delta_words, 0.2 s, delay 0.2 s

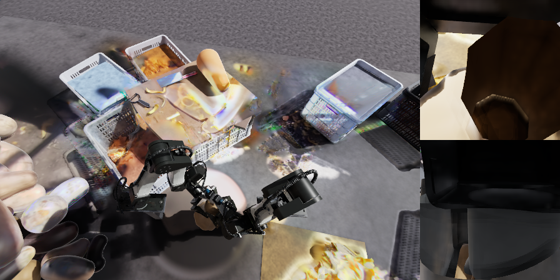R 15 919 187, -68 53 50, 63 7 78, 81. L 9 949 189, 67 43 -60, -61 -15 -78, 92. Camera 1268, 0 87 50, 100 0 0

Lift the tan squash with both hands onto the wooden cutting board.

R left 14 up 27 away 3 tipaway 5 cw 2 tipleft 4 close 38 L right 16 up 24 away 1 tipnear 1 tipright 2 close 40
